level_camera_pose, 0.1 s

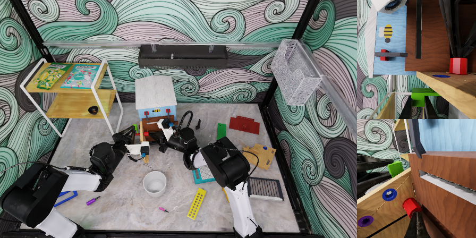R -124 737 535, -92 1 40, 39 13 91, 0. L -196 684 523, 37 -1 93, 1 100 1, 15. Camera 885, 0 76 65, 100 0 0
R469684384408501540539513591000 L451671381537499593501600501015

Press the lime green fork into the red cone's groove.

L453673381539499592501600500000
